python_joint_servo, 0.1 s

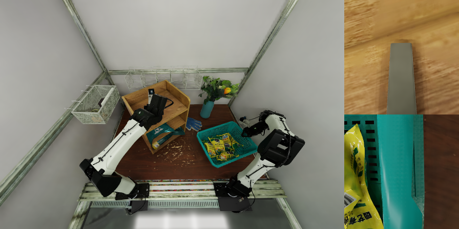R joints -34 114 98 -75 -11 -51, 324 -491 100, 8 18 -98, 28 -95 -15, 18. L joints -37 89 98 -48 -43 -23, 403 175 346, 84 24 -48, 23 -97 -9, 22. Camera -40 57 789, 65 0 -76, -1 -100 -1
right.servo_j([-0.598, 1.996, 1.704, -1.316, -0.201, -0.896])
right.gripper.move(0.018)
left.servo_j([-0.643, 1.559, 1.710, -0.832, -0.743, -0.403])
left.gripper.move(0.022)

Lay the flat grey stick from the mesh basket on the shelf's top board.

right.servo_j([-0.615, 2.005, 1.728, -1.228, -0.160, -0.954])
right.gripper.move(0.000)
left.servo_j([-0.663, 1.509, 1.630, -0.728, -0.697, -0.407])
left.gripper.move(0.000)
